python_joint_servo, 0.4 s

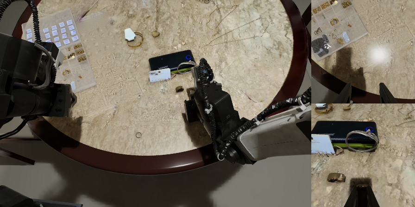R joints 43 114 38 42 19 12, 360 -55 13, 80 28 -53, 34 -94 1, 14. L joints -16 63 44 -44 -7 -13, 259 259 126, 48 0 -88, -1 -100 0, 41. Camera 42 -13 568, 44 11 -89, 10 -99 -7
right.servo_j([0.742, 1.987, 0.666, 0.728, 0.337, 0.205])
right.gripper.move(0.014)
left.servo_j([-0.276, 1.099, 0.777, -0.766, -0.128, -0.235])
left.gripper.move(0.041)

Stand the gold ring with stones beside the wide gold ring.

right.servo_j([0.728, 1.976, 0.669, 0.761, 0.347, 0.198])
right.gripper.move(0.011)
